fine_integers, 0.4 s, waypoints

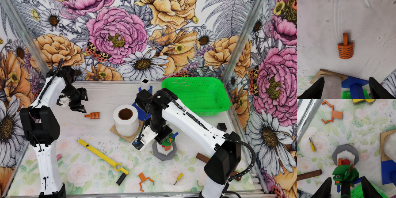R 218 -91 198, -1 3 -100, 75 66 1, 49. L 465 277 113, 12 -26 -96, 99 5 11, 73. Camera -145 -50 876, 65 -1 -76, -2 -100 0
21798,-9064,19820,-12870,-28430,-390,4900,46486,27725,11344,19910,20673,-1550,7293

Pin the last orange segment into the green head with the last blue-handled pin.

21723,-9128,19421,-13053,-28392,-109,5024,48284,27158,8398,19863,21037,-1875,7366
